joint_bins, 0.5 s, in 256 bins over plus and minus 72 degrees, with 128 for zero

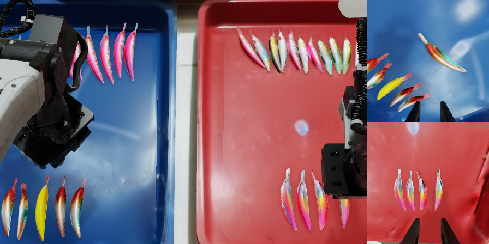R joints 0 90 65 -55 0 1, 310 -230 97, 18 0 -98, -1 -100 0, 27. L joints -8 114 88 -63 0 -58, 373 177 66, 2 0 -100, 76 -65 1, 25. Camera 10 3 859, 46 -1 -89, -1 -100 0

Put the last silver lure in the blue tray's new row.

138 103 122 129 132 136 73 132 143 145 128 128 68 68
